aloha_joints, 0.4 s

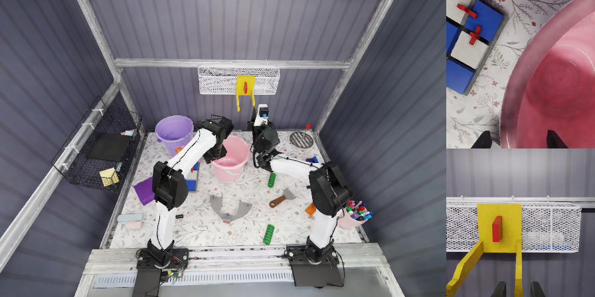R joints 32 107 73 55 29 -10, 504 -96 372, 95 0 31, 0 -100 -1, 21. L joints -34 119 119 -83 -13 -61, 377 106 188, 23 12 -97, 48 -88 0, 47. Camera -141 71 878, 64 -2 -76, -2 -100 1
[-0.589, 2.071, 2.079, -1.443, -0.219, -1.064, 0.50, 0.562, 1.873, 1.275, 0.952, 0.508, -0.177, 0.22]

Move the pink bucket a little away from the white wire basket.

[-0.574, 2.054, 2.015, -1.393, -0.224, -1.058, 0.50, 0.562, 1.873, 1.274, 0.952, 0.508, -0.177, 0.22]
